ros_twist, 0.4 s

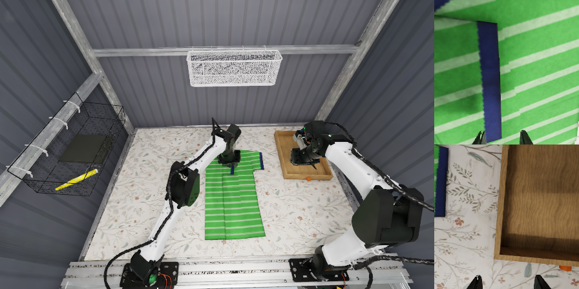R 389 -298 137, 37 3 -93, 3 -100 -2, 40. L 431 -26 43, 5 -28 -96, -15 -95 27, 28. Camera -54 60 794, 64 -1 -77, -2 -100 -1

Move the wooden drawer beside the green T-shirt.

right_twist: {linear: {x: 0.129, y: 0.004, z: -0.021}, angular: {x: -0.01, y: 0.15, z: -0.08}}
right_gripper: {position: 0.042}
left_twist: {linear: {x: -0.063, y: -0.082, z: 0.056}, angular: {x: 0.17, y: -0.24, z: 0.18}}
left_gripper: {position: 0.028}
